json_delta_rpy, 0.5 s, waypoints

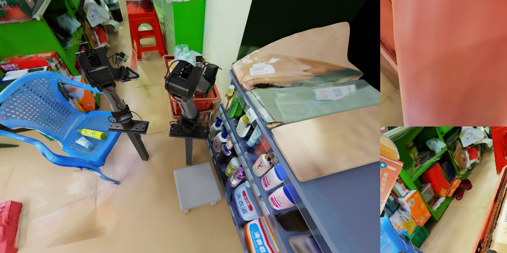R 286 -110 168, 58 81 -7, 71 -54 -45, 63. L 237 161 153, 45 -73 -51, -40 -67 62, 45. Camera -498 -226 786, 56 6 -83, 10 -99 0

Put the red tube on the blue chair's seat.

{"right": {"position": {"x": -0.3, "y": -0.8, "z": -1.3}, "rotation": {"roll": -0.2, "pitch": 0.0, "yaw": -0.1}, "grip": 0.69}, "left": {"position": {"x": -77.2, "y": 82.0, "z": 0.1}, "rotation": {"roll": 11.6, "pitch": 17.9, "yaw": 33.1}, "grip": 0.41}}
